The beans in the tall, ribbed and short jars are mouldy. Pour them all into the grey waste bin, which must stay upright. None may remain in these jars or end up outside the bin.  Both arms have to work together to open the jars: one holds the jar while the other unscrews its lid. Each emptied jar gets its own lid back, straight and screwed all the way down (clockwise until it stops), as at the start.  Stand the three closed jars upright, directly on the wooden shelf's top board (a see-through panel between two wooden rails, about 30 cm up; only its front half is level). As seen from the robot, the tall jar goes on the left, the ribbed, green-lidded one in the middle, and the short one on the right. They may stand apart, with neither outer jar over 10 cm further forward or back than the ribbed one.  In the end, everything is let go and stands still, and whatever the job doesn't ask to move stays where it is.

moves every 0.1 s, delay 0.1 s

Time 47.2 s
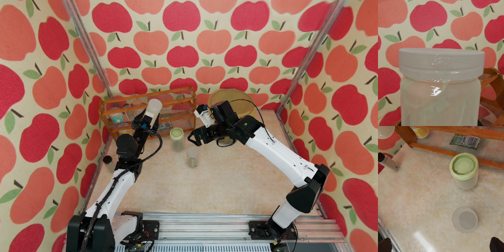C550 R507651362439570538572528564095 L461629379530472591589542483054

R492503532512503494500 L463494522494486488490
R492506530511502494500 L462496521493487488490
R490504530512501494500 L460496522493487487490
R485508535513501493500 L453491525493486485490
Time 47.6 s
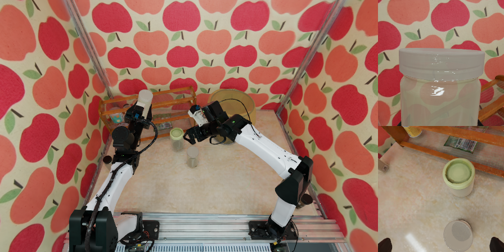C550 R502658369442572539572523565095 L452623385519470593594534492054

R490505529512501494500 L462497519493488487490
R491509528511501493500 L462498517493489486490
R491508529512501493500 L459498517493490486490
R487512533513501493500 L451493520493489484490
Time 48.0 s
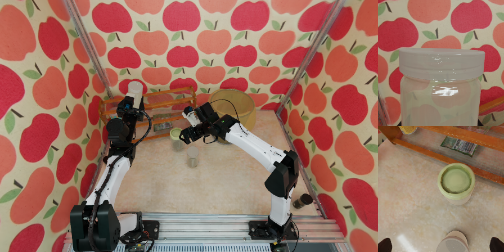C550 R496667376445573540572516568095 L442616390508469595597524500054

R492509527511502494500 L460498516494491487490
R493512527511501493500 L462499515494492486490
R492511529512501493500 L461500516494493485490
R488514532513501493500 L454497519495492484490
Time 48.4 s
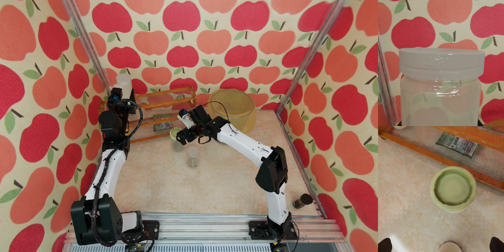C550 R492675381448575541571512569095 L434611393501468595599516504054

R492510526511501493500 L462501515495494486490
R498500519510502495500 L468510519495495488490
R503487515509502497500 L472516523495496489490
R504480514510503498500 L472518526495496490490
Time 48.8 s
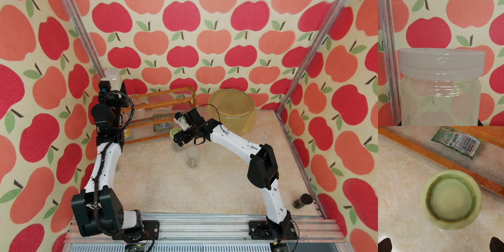C550 R489684385451577541570507571095 L425607398494468595599507508054

R504480513509503498500 L473516523496496491490
R505483512509503498500 L478509515498496493490
R505484511508503498500 L483505510499497495490
R505485511508503498500 L486505509500497496490
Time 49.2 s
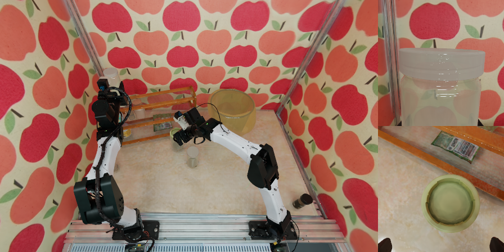C550 R489682386450576542570506571095 L420612405492472596600502509054

R506486511508503497500 L486507509500497497490
R505486510508503497500 L486510510499497497490
R506486510507503497500 L486510510499497497490
R505486510507503497500 L486509510499497497490
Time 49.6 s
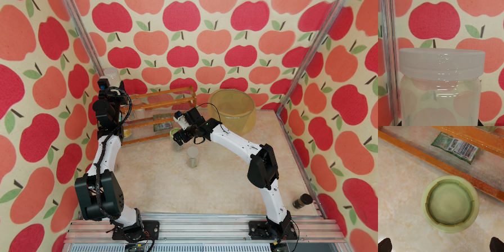C550 R489682386450575543570506571095 L420613407492471596600502509054

R505486510507503498500 L486507508499497496490
R505486510507503498500 L487506506499497496490
R506487510507503497500 L487504503499497496490
R506487510507503497500 L487504503499496497490
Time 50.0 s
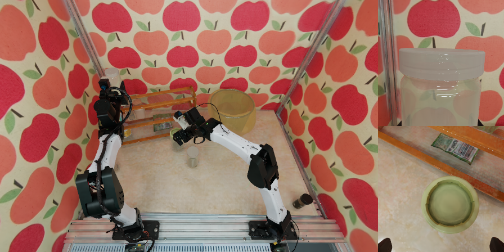C550 R488682386450575543570506571095 L420614409493471596600502508054

R506487510507503497500 L487504503499496497490
R506487510507503497500 L487505503499496497490
R506487510507503497500 L487505503498496497490
R505488508506503498500 L487506503498496497490
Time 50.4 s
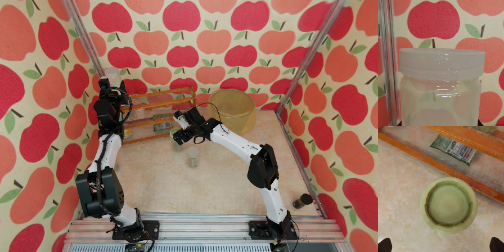C550 R489681387451575544570504571095 L420614408493470595600502508054

R505492506504502498500 L487506503498496497490
R504496503 L487506503498496497490
R503496502 L487506503498496497490
R502496501 L487506503498496497490
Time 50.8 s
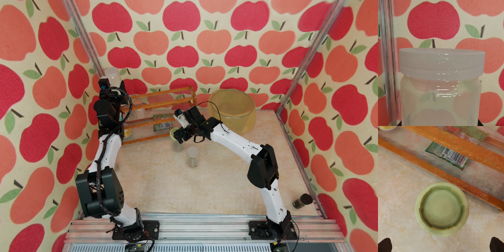C550 R489680388452574548571501570095 L420613408493470595600502508054

R502496501 L487506503498496497490
R502497501 L488506503498497497490
R502497501 L491505503498498497490
R502498501 L494504502498498498490
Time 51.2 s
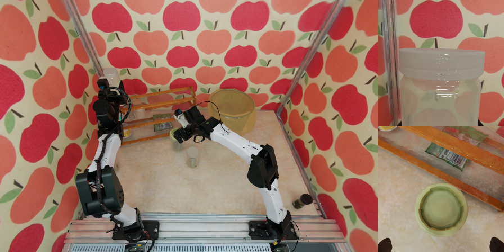C550 R489679388452574548571501570095 L418614409492471595600501509054

R502498500 L496503501498498498490
R502499500 L497504501498498498490
R503499500 L497505501498498498490
R502499500 L497505501
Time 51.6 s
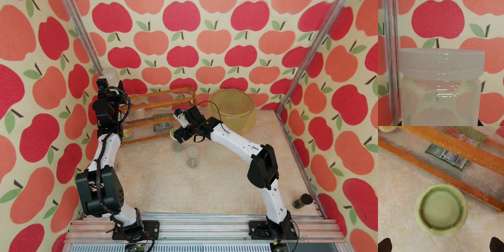C550 R489679388452574548571501570095 L417614409491471595600501510054

R502499500 L497504501
R502499500 L498505501
R502499500 L498505501
R502499500 L498505501
R502499500 L498505501
R502499500 L498505501
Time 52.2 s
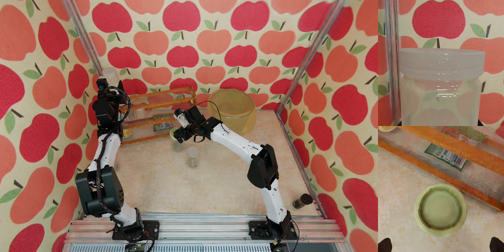C550 R489679388453574548572500570095 L417614409490471595599500510054

R501498500 L498504501
L499504501
R501498500 L500502501
R500498500
